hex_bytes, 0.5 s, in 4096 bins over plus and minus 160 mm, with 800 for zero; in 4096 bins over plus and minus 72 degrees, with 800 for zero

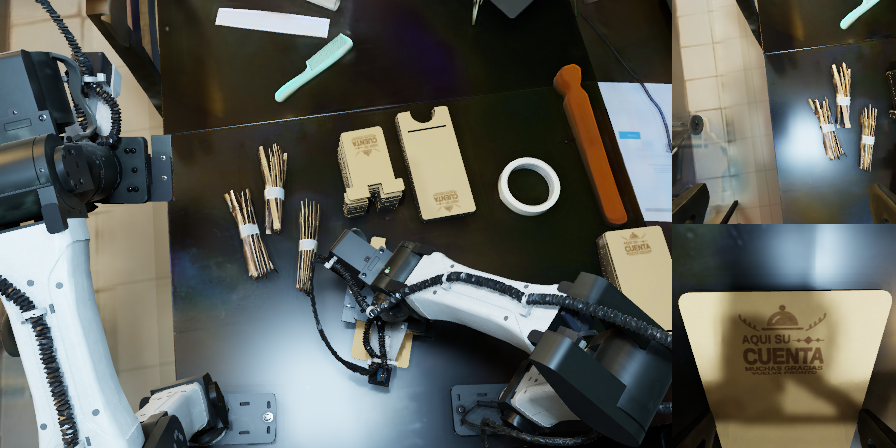R 81 901 167, 0 100 1, -98 0 19, 89. L -239 599 280, 0 88 47, 100 0 2, 94. Camera 918, 0 94 33, 100 0 0

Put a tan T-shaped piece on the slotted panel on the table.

7F98008008028017FA000800800800800800800000
